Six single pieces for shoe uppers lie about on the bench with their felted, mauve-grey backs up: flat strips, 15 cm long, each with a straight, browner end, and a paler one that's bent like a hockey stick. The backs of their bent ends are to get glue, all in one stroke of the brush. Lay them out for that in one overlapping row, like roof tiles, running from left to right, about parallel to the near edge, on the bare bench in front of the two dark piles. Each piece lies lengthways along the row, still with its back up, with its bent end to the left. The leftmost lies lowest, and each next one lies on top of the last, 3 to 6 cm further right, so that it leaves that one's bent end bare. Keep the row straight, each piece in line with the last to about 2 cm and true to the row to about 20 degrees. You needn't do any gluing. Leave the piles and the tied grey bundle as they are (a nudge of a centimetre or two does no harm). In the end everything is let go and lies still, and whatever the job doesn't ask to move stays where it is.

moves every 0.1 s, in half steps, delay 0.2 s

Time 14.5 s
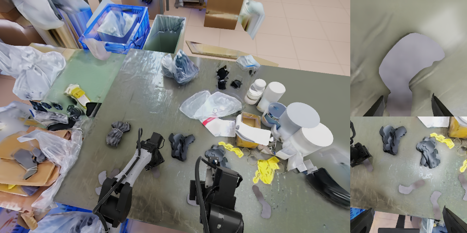C557 R528665284505587550600498494092 L472741326501600506587496550060

L495514487
L494514485489502505482
L494516485483502508482
L500512492487502505477
L508510498494504501485
L510510498496502499493
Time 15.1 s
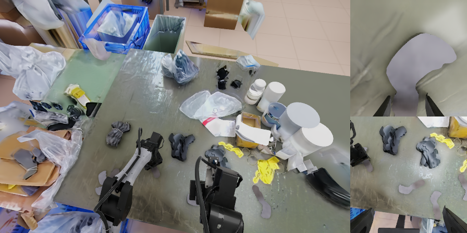C557 R528665284505587550600498494092 L470742324496600501586503550036

L507510496
L507510496
L507510496
L505510497
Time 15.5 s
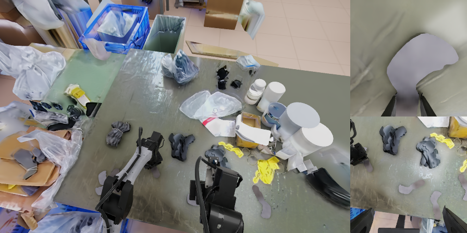C557 R528665284505587550600498494092 L470742324497600500587502550030

L505510497
L503510497
L503510497
L500500492498502500516
L495490489498502500516
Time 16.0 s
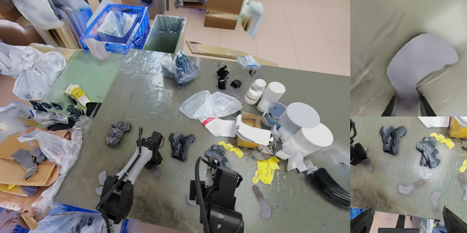C557 R528665284505587550600498494092 L470742324497600500587503550030

L493482479499502502524
L489472472497500503516
L487474470497500505508
L488474476
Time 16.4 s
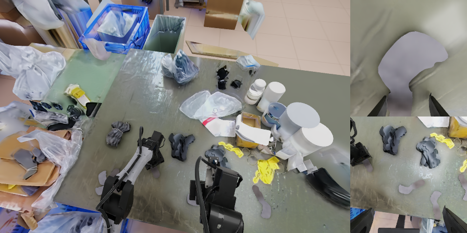C557 R528665284505587550600498494092 L472742325500600500587500549059

L491468488
L491468490
L491468490
L489468490
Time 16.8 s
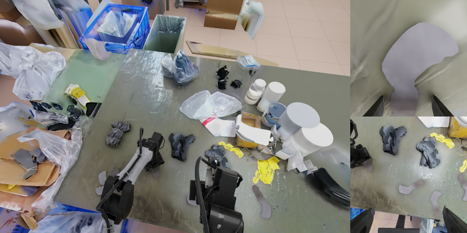C557 R528665284505587550600498494092 L471742323499600498587502549060

L493470497507498503500
L497472505508498500500
L497482505
L499494502
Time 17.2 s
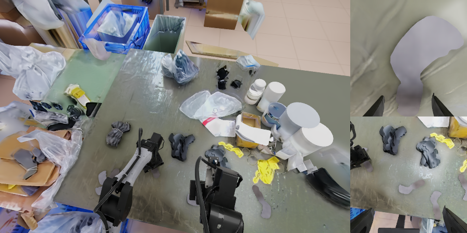C557 R528665284505587550600498494092 L470739321498600499587502549060

hold
hold
hold
hold
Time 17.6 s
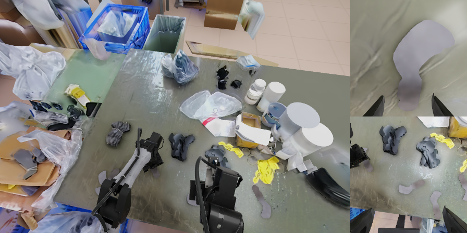C557 R528665284505587550600498494092 L470738321498600500587502549060

L499512502
L497522503498502500500
L497530503
L499538502
L498536500
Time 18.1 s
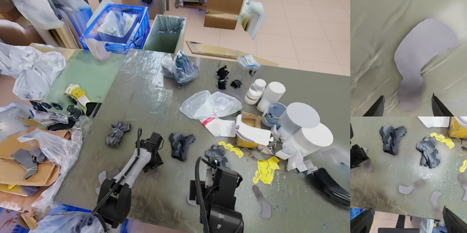C557 R528665284505587550600498494092 L470739321498600500587502549060

L498530499
L498524500
L498524500
L500524500
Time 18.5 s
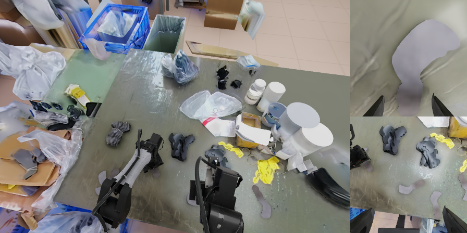C557 R528665284505587550600498494092 L470740322498600500587501549060

L498524500
L498524499
L498520499
L500514498
L498506500
L498508500500500500481
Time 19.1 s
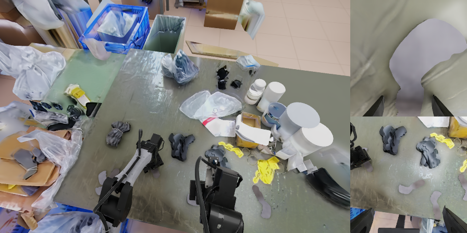C557 R528665284505587550600498494092 L470742321498600499587502548060

L500508500500500500481
L497506497498500500477
L499506496498500500486
L499506496498500500492
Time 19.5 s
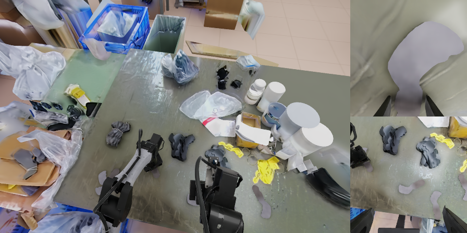C557 R528665284505587550600498494092 L470742322498600500588502548037

L499506496498500500492
L499506496498500500492
L499506496
L499506496
L499506496
L499506496
L499506496
L499482496
L500458498497500503490
L517436486499476502490
L539416484508454500490
L564426466514420499490
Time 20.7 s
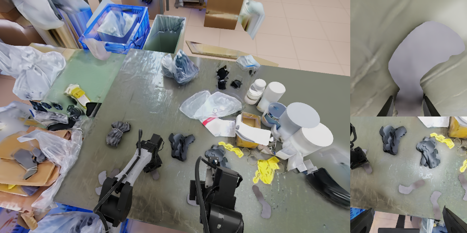C557 R528665284505587550600498494092 L469740319496600494587507549037

L584430449518398498490
L591438433518380500490
L588450430516370498490
L568488447514390497490
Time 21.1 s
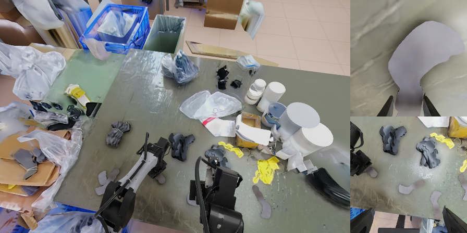C557 R528665284505587550600498494092 L479737309493600493561510579037

L547516466513412495490
L525518484509444496490
L513508493507466494490
L510498498505480497490
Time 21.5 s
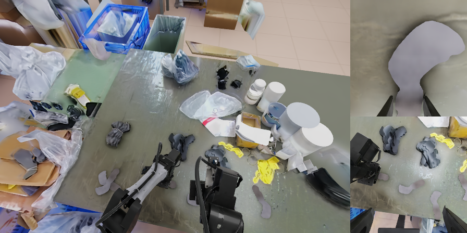C557 R528665284505587550600498494092 L487742302494600495521506598037

L505496497503488497490
L505496497501494498490
L505496497
L505496497
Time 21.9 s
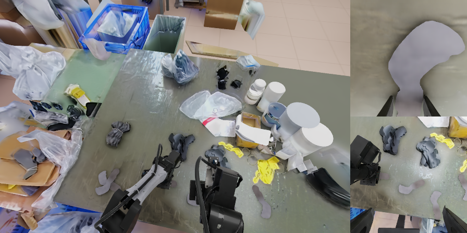C557 R528665284505587550600498494092 L487742302496600497514504599037

L505496497
L505496497
L505496497
L505494497502496500518
L505494497502496500518
L505488497502496500512
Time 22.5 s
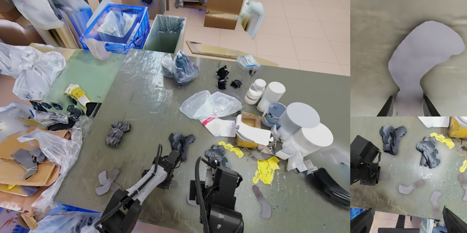C557 R528665284505587550600498494092 L487742302496600497514504599041

L505482497
L504460499
L504436501
L473416508503524497500
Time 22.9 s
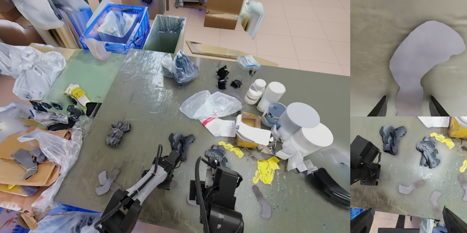C557 R528665284505587550600498494092 L487742301495600496513504599053

L451398526510550489500
L409408534513584487500
L379424537513606485500
L361452523507624488500
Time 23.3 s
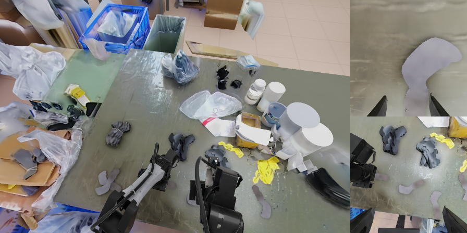C557 R528665284505587550600498494092 L479735301494600493529509595053

L358468517506634492500
L359470519508642492500
L359466521510644491500
L358464524510646491500
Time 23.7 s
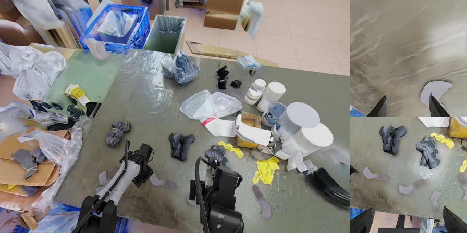C557 R528665284505587550600498494092 L453734303496600493575508566053

L357466522511646493500
L365472520511640493500
L373478520511636495500
L411494521512608497500
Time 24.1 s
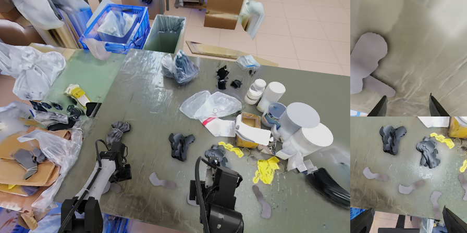C557 R528665284505587550600498494092 L429733304499600494600501509053

L445512521510580498500
L477510516506550499500
L495506505501530498500
L497496505504516499500
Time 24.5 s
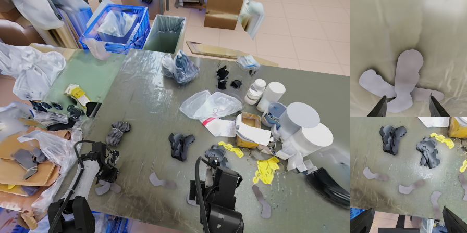C557 R528665284505587550600498494092 L417735306500600498594500466053

L497490507504508499500
L497490505
L497488507
L497488507
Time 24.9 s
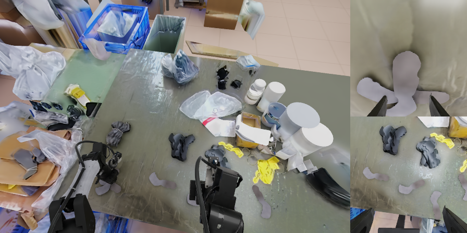C557 R528665284505587550600498494092 L416736306500600498592499460053

L499490506
L499490506
L499490506
L499490506
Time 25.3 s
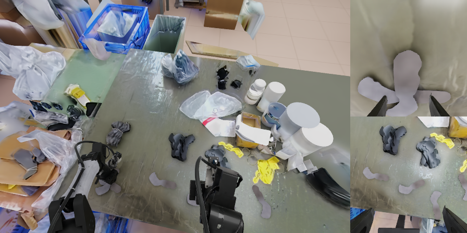C557 R528665284505587550600498494092 L416736306500600498592499460053

L500490508
L500490508
L500490508
L501492504
L501494504
L500496502
L500496502
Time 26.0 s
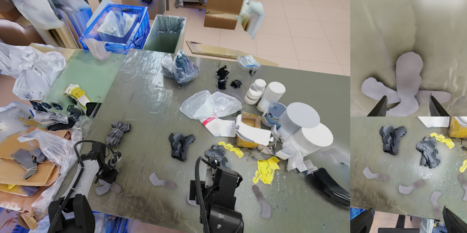C557 R528665284505587550600498494092 L416735307500600499592500460053

L500496502
L500496502
L500496502
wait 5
L496504491502500500500
L491510481504500499500
L492520477
L498536474
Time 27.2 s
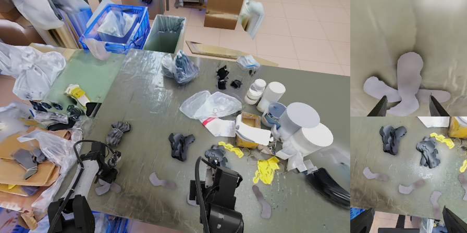C557 R528665284505587550600498494092 L415734308499600502592502460053

L503546477493502496500
L505548476491502496500
L503544477491502496500
L505538476489502496500
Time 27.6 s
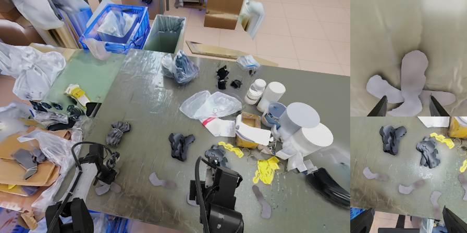C557 R528665284505587550600498494092 L414736308499600505592503461053

L505536476489502496500
L505536476489500496500
L505536476489500496500
L505536476489500496500
L504530481491502496500
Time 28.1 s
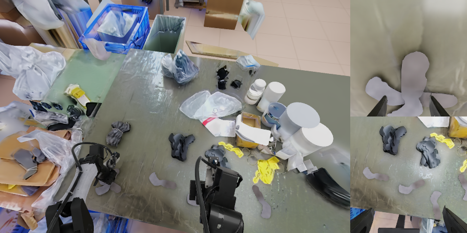C557 R528665284505587550600498494092 L414737307499600505592503461053

L501524487493502497500
L502514491
L501506498
hold
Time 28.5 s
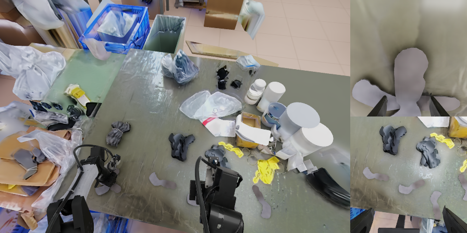C557 R528665284505587550600498494092 L415740304500600501592500460053

L500506500
L500508500
L500508500
L501506498
